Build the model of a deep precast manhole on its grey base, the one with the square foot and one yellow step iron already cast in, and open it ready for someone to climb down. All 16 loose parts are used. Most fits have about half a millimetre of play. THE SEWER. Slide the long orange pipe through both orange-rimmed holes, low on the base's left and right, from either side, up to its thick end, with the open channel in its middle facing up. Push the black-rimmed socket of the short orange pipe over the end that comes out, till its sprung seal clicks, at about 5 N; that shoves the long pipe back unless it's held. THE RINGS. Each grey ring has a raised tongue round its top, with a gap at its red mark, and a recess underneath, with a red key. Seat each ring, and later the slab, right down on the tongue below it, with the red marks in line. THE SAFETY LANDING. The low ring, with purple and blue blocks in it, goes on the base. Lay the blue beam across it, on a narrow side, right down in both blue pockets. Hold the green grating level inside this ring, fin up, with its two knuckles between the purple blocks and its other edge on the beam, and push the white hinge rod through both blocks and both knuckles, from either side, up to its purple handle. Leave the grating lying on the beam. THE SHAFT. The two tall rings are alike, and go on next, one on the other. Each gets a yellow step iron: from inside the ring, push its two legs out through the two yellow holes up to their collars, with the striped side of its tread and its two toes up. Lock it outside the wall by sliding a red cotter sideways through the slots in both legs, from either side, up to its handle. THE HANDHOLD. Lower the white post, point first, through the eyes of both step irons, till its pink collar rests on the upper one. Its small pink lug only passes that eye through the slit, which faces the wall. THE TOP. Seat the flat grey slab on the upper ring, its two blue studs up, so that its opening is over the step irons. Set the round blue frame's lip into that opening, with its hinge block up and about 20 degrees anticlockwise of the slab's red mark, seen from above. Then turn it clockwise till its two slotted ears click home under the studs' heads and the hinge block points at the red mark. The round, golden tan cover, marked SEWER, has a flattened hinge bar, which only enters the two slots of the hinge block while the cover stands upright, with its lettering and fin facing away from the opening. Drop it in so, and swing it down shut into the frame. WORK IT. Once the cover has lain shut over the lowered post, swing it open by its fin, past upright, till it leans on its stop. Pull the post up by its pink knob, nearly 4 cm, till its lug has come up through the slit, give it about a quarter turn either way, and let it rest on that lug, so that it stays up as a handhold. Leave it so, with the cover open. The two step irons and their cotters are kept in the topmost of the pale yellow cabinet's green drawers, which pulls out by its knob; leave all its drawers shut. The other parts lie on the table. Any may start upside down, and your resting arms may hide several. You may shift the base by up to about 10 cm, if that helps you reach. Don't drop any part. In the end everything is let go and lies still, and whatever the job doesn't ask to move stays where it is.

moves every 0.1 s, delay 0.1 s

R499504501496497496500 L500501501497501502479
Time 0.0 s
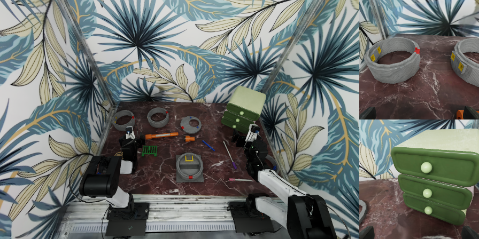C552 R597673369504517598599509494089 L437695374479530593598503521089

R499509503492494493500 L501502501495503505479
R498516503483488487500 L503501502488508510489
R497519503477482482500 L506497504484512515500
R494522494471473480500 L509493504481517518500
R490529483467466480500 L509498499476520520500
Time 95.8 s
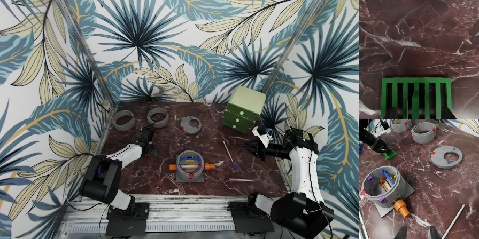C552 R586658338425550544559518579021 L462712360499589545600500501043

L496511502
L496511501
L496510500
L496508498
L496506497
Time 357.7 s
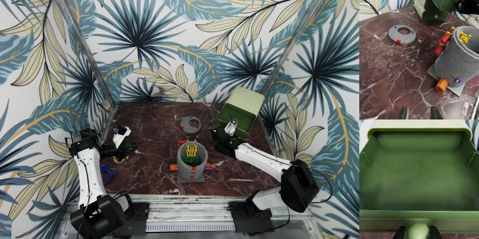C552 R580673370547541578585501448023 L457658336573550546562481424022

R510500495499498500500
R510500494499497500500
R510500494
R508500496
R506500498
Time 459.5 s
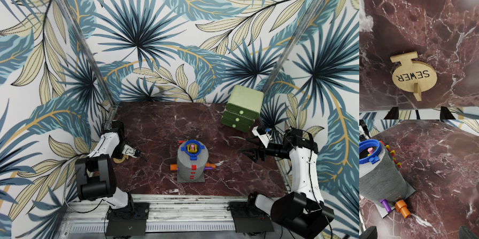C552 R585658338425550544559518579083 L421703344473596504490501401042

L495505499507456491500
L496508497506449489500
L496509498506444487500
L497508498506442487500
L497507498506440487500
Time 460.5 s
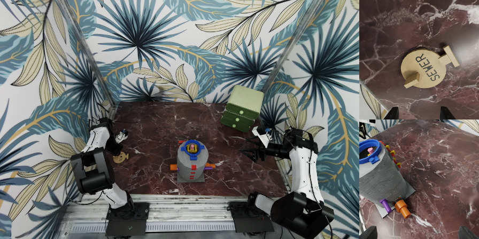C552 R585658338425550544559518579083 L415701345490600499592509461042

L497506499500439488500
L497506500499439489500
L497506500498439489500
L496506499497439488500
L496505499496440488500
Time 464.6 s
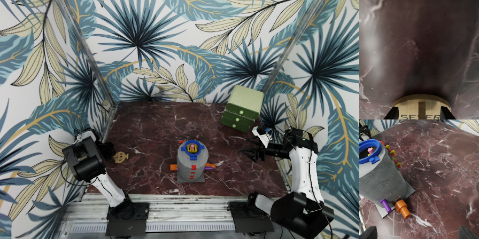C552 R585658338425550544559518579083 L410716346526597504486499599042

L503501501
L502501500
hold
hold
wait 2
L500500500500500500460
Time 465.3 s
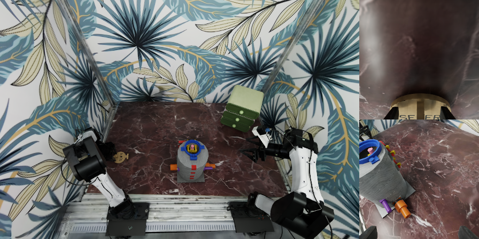C552 R585658338425550544559518579083 L410716346526597504487499599042

L500500500500500500460
L500500500500500500481
L500500499499500501494
L500500499499500501494
L500500499499500501494
hold
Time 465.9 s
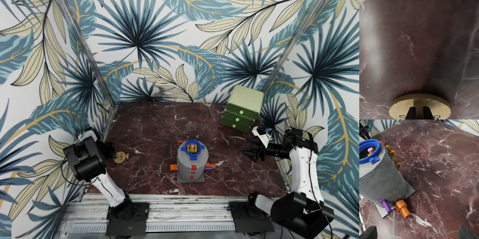C552 R585658338425550544559518579083 L411716346526597504487499599006

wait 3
R491501502502493501500 L501493500499501501494
R482503505504486501500 L502485501499502502494
R463506507509473502500 L514470505496508509494
R449506510515464503500 L523456511494512515494
R435507506520457506500 L538441517496519526494
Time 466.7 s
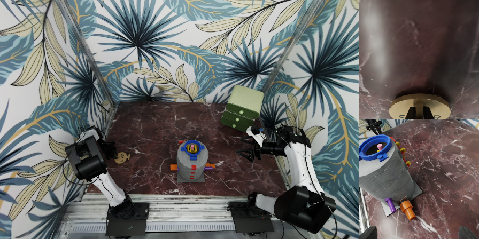C552 R578661339418549530544519588083 L414715346523597497492504600006

R428507503523454508500 L546432516497523534494
R437505499521461510500 L549430509501522539494
R450502498519470510500 L544430505505520540494
R471497499515482508500 L539428499512518540494
R483494500511490507500 L537423498518517540494
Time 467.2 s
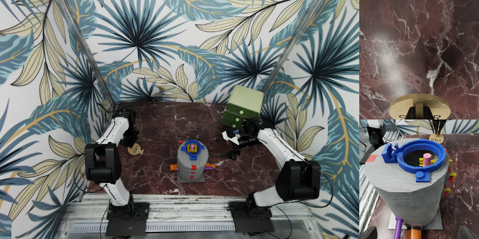C552 R554668338409541490491504600083 L440694354482598496528509596007

R492493501507495505500 L537417495525517536494
R495494501504498504500 L537412494530518533494
R496494501502498503500 L534410490535517527494
R496495501502499503500 L533409488538517523494
R497495500501499503500 L536414486538519518494
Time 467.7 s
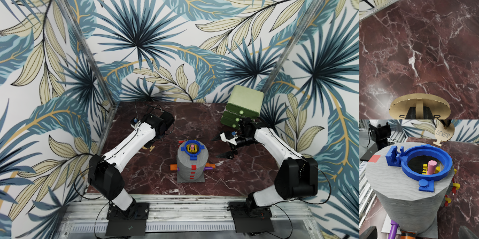C552 R551667338409539488486497599083 L465668350452581535558498582007

R497495500501499503500 L539419486537520515494
R497495500 L549433486532523514494
R498497500 L557443487527525513494
R499498500 L565455483523527514494
L571465480521528515494
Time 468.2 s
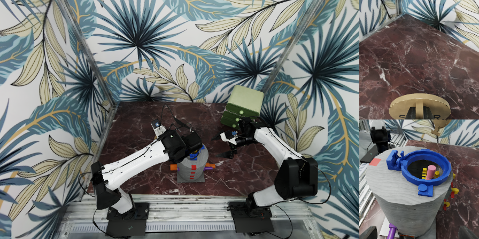C552 R551666338408537488485494599083 L490646341464554576584485551007

L568471474519526515494
L564472471519525514494
L553476471517521511494
L545481471516519510494
L530486480513513507494
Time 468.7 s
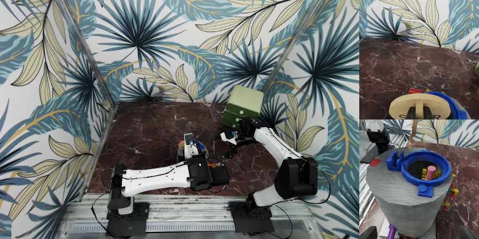C552 R550666338408537488485495599083 L518642327488535593599495514007

L519489488510508504494
L508490497507503502494
L503491501506501502494
L502491503505501501494
L501490503505501501494
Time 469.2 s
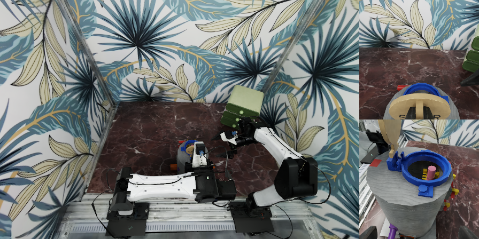C552 R550666338408537488485495599083 L525642322495529595600499505007

L500489503505501500494
L499489502505500500494
L499489502504500500494
L499490502504500500494
L499492502
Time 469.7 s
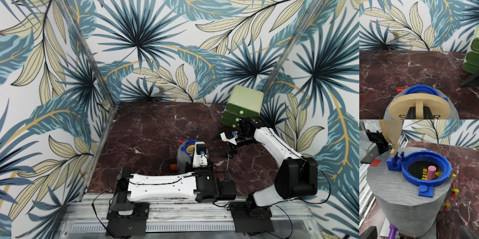C552 R550666338408537488485495599083 L525642323496527596600500505007

L499493501
L499495501
L499496500
hold
hold
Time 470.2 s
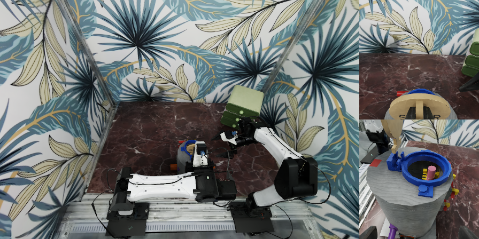C552 R550666338408537488485495599083 L525640323496525597600500504007

hold
hold
L500503500
L500506499499501499494
L500507499
L500510499499502499494
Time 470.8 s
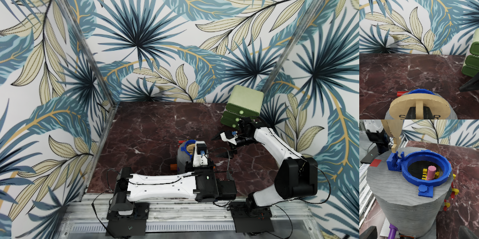C552 R550666338408537488485495599083 L525640323496525597600500504007

L500510499
L500508499
L501505499
L501504499
L500503499
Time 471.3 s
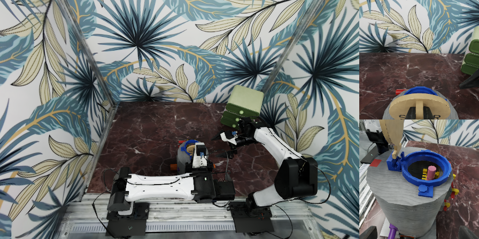C552 R550666338408537488485495599083 L525642323497525597600500503007

L499503499
L499503499
L499502499
hold
hold
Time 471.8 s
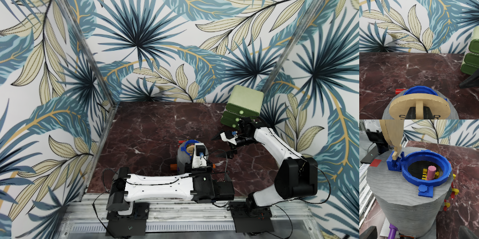C552 R550666338408537488485495599083 L525643323497525597600499503007

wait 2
L500503499
L500505499500501500494
L500506499
L500505500
L501504501
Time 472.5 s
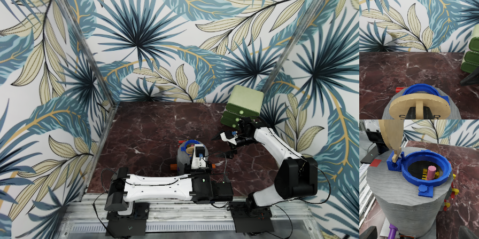C552 R550666338408537488485495599083 L525644323498525597600500502007

L501505501
L501506501
L502506501
L501504503497500499494
L500502505495499499494
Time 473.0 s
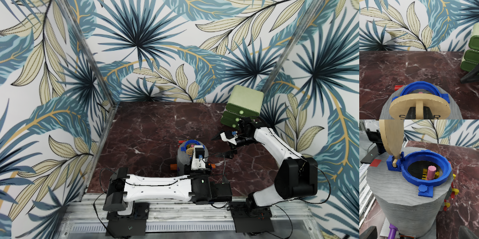C552 R550666338408537488485495599083 L525647322499525597600500501007

L500500507492499499494
L500500506491499499494
L501500505492500499494
L500500504495500499494
L500500503496500499494
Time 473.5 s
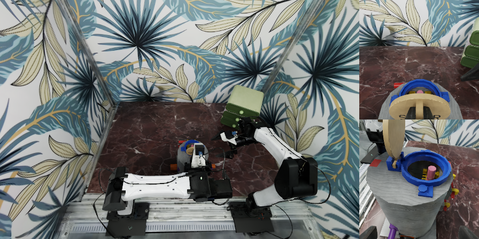C552 R550666338408537488485495599083 L525647323499531595600500501007

L501500502
L501500502
L501500502
L501500502
hold
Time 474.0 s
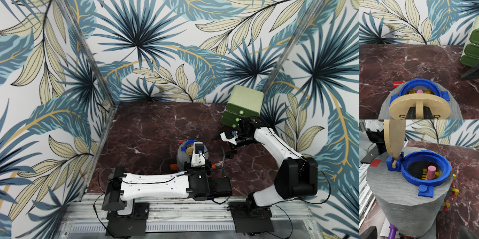C552 R550666338408537488485495599083 L525647324499533594600499501007

hold
hold
hold
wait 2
L500500503498499501494
L499500506496499501494
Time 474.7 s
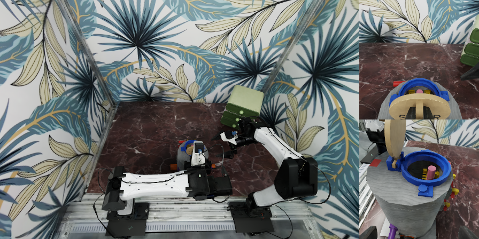C552 R550666338408537488485495599083 L525647324499534594600499501007

L500500506496499501494
L500503504497500502494
L500503502
L500503502
L502502502
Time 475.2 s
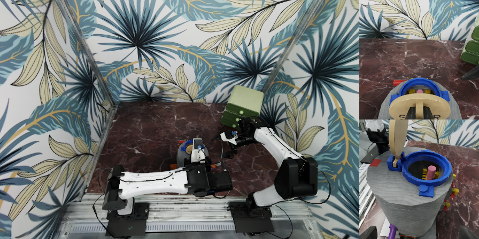C552 R550666338408537488485495599083 L525646325499539592600498502007

L503502502
L505501502500499501494
L506502502
L503503502499499501494
L498504502
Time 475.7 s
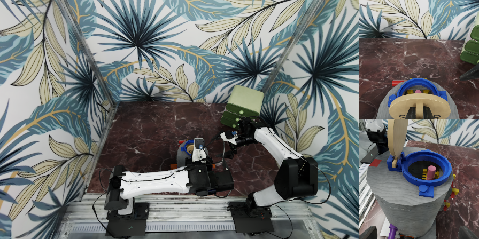C552 R550666338408537488485495599083 L526646325499540592600499502007

L495503502
L494503502499500501494
L495502503496500501494
L496502504494500501494
L497501503495499500494
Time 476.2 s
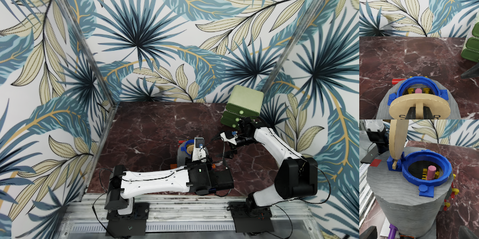C552 R550666338408537488485495599083 L526647326499542591600499502007

L497501502496499500494
L497501501
L498501501
hold
hold
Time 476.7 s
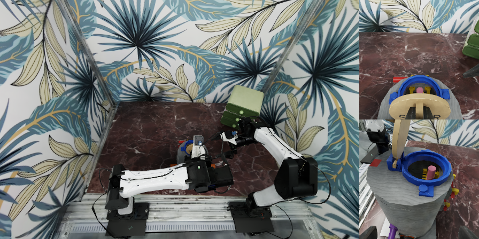C552 R550666338408537488485495599083 L525647327498546589600499502007

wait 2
L500500502497500500494
L500501504494500500494
L501501505491500500494
L502502505490501501494
L502504505491501502494
L503506504491502503494
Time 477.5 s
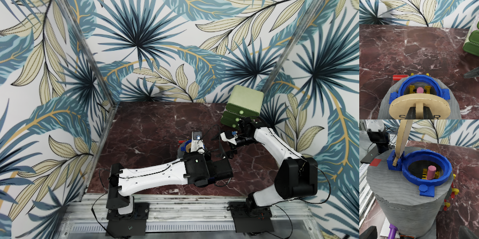C552 R550666338408537488485495599083 L524646328499554584600497504007

L503506504491502503494
L503506504491501503494
L503506502494501502494
L503506501496501502494
L502507499498502502494
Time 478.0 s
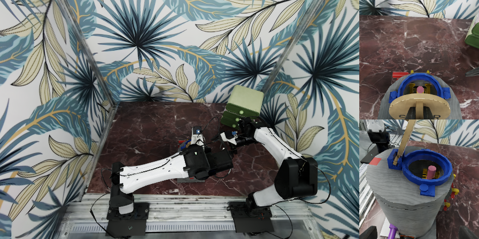C552 R550666338408537488485495599083 L524646330498561579600498504007

L503506499498501502494
L503506499
L502506499
L502506499
L502505500
